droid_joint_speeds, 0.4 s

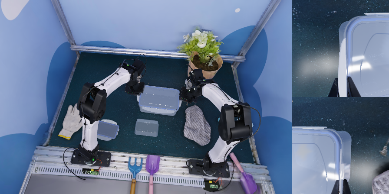R joints 19 100 71 -42 -17 22, 357 -156 101, 22 36 -91, -6 -92 -38, 2. L joints -27 114 94 -59 8 -18, 363 94 105, 9 -19 -98, -8 -98 18, 9. Camera -192 21 987, 52 2 -85, 8 -100 2

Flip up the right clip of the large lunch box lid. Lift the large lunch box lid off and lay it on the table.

[-0.03, 0.22, 0.34, -0.09, 0.02, -0.03, 1.00, 0.13, 0.17, 0.27, -0.03, 0.11, 0.06, 1.00]
